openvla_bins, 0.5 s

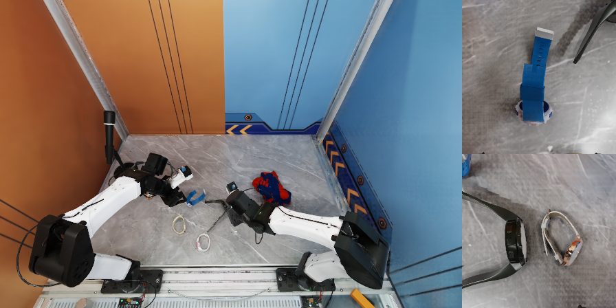R 17 219 818, -30 9 95, 88 -37 31, 54. L -206 164 823, 40 38 84, 61 57 -55, 61. Camera 855, 1 -66 -75

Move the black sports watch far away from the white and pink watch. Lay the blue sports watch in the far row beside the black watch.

124 129 127 123 124 121 139 128 129 128 127 128 128 155
